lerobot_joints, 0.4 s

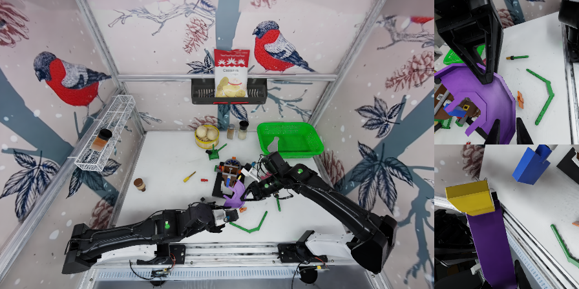R joints 37 73 67 -56 -44 23, 157 -43 232, -15 75 -64, 36 -56 -75, 16. L joints -77 48 40 -21 -14 22, 112 22 226, 44 -77 -47, -87 -23 -44, 16. Camera -127 74 901, 65 -1 -76, -1 -100 1
{"right_j1.pos": 37.0, "right_j2.pos": 72.8, "right_j3.pos": 67.2, "right_j4.pos": -56.2, "right_j5.pos": -43.8, "right_j6.pos": 23.1, "right_grip.pos": 17, "left_j1.pos": -76.6, "left_j2.pos": 47.7, "left_j3.pos": 39.7, "left_j4.pos": -20.8, "left_j5.pos": -14.4, "left_j6.pos": 22.1, "left_grip.pos": 17}

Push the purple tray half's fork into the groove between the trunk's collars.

{"right_j1.pos": 36.9, "right_j2.pos": 72.7, "right_j3.pos": 67.3, "right_j4.pos": -55.8, "right_j5.pos": -44.1, "right_j6.pos": 22.8, "right_grip.pos": 0, "left_j1.pos": -78.8, "left_j2.pos": 44.1, "left_j3.pos": 41.1, "left_j4.pos": -28.5, "left_j5.pos": -16.7, "left_j6.pos": 20.5, "left_grip.pos": 17}
